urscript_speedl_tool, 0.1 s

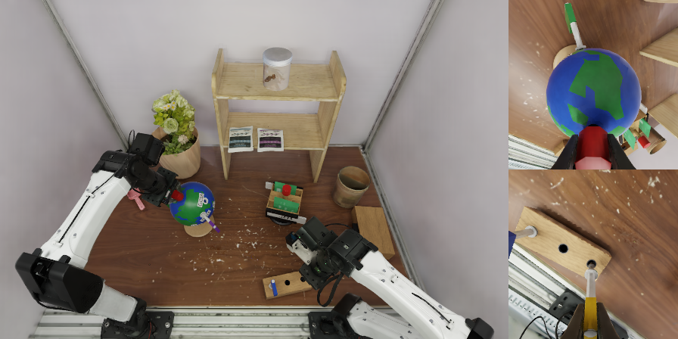R 164 759 238, -11 99 11, 75 1 67, 9. L -243 648 437, 26 92 28, 44 -37 82, 28. Camera 883, 0 77 64, 100 0 0

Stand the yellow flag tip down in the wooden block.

speedl(in_tool([0.002, -0.001, -0.004, -0.02, 0.02, -0.01]), a=5) # right
rq_move(255) # right
speedl(in_tool([0.000, 0.000, 0.000, 0.00, 0.00, 0.00]), a=5) # left
rq_move(218) # left
